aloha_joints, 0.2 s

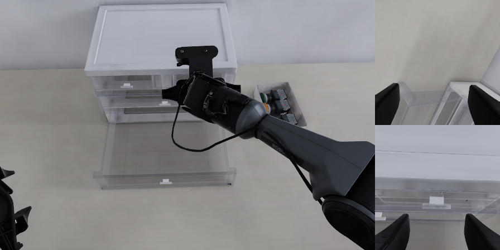R joints 37 118 -100 -41 50 63, 453 -8 191, 69 -3 -72, 0 -100 4, 51. L joints 20 46 -29 -14 42 -81, 208 348 190, 60 9 -79, 72 36 59, 66. Camera 12 32 697, 56 -1 -83, -2 -100 0
[0.356, 0.804, -0.504, -0.252, 0.737, -1.415, 0.68, 0.648, 2.067, -1.749, -0.711, 0.873, 1.098, 0.52]

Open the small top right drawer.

[0.356, 0.804, -0.504, -0.252, 0.737, -1.415, 0.68, 0.630, 2.089, -1.764, -0.717, 0.839, 1.104, 0.53]
